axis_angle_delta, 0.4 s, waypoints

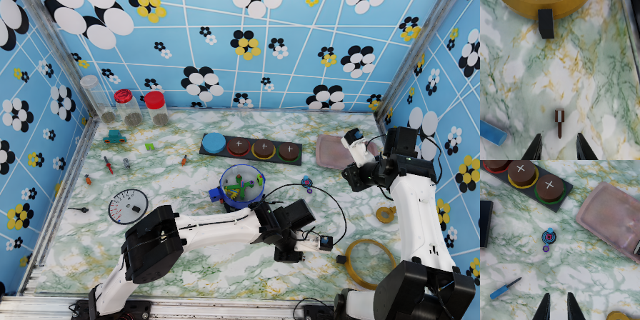R 341 -325 193, 51 24 -83, 42 -91 0, 15. L 161 -197 55, -7 -50 -86, -99 16 -1, 31. Camera -93 -31 884, 56 1 -83, 2 -100 1

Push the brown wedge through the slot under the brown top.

right position: 0.0 0.0 0.0; gripper: 1.4
left position: 0.0 -1.0 -3.2; rotation: 0.93 0.35 0.03 1.0; gripper: 3.2
